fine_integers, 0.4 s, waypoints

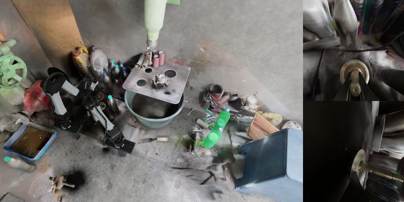R 295 169 25, 73 45 -50, 49 17 86, 0. L 373 185 196, 72 -8 -69, -14 -99 -3, 17. Camera -377 -610 1354, 56 21 -80, 34 -94 -1
29512,16855,2520,12867,20289,12402,0,37257,18457,19639,28526,-2263,12241,1685

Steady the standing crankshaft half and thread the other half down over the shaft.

29027,15349,575,13026,20742,11431,0,36328,18427,17774,28686,-2303,12157,0
